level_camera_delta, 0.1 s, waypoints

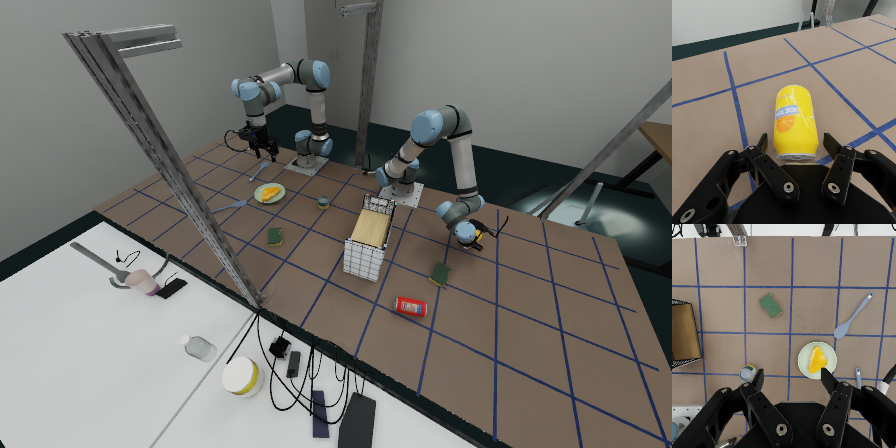R -336 593 959, 1 100 -5, -91 2 42, 88. L 702 922 715, 54 72 44, 63 0 -78, 88. Camera 955, 0 74 67, 100 -1 0

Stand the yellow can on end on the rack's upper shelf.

L500500500500500500460
